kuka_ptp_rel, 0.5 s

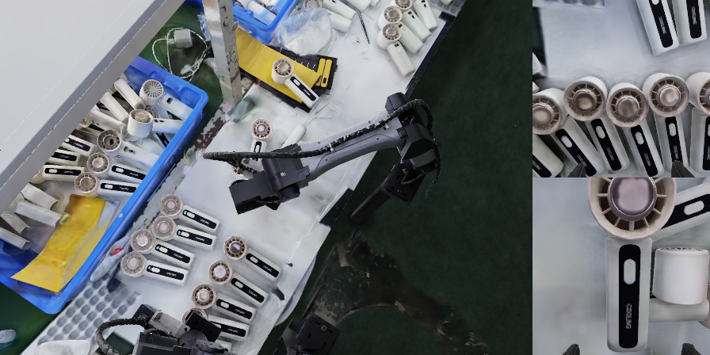R joints 52 118 107 -79 18 50, 285 -8 126, 25 -19 -95, 1 -98 20, 60. L joints 20 70 69 -69 7 19, 252 357 191, 36 -1 -93, -1 -100 1, 52. Camera 151 219 1015, 16 -25 -95, -84 -54 0

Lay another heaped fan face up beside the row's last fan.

R: PTP_REL {A1 -2.28, A2 -0.45, A3 -12.37, A4 13.51, A5 -1.48, A6 -2.33}
R: GRIP(52.4)
L: GRIP(53.0)
